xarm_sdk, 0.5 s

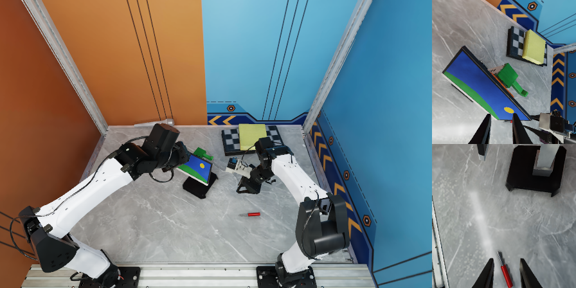R 280 -158 149, 1 54 -84, 93 -31 -19, 28. L 332 44 289, 60 -36 -71, 15 -83 54, 24. Camera -126 -66 896, 64 0 -77, 0 -100 0
right.set_servo_cartesian([280.2, -158.4, 149.0, -167.3, -30.3, 65.2])
right.set_gripper_position(254)
left.set_servo_cartesian([331.7, 43.6, 288.5, 143.0, -26.6, 28.6])
left.set_gripper_position(219)

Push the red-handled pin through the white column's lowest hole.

right.set_servo_cartesian([259.5, -211.0, 92.5, -177.6, -18.5, 85.9])
right.set_gripper_position(306)
left.set_servo_cartesian([341.9, 37.5, 284.1, 142.4, -9.2, 46.1])
left.set_gripper_position(224)
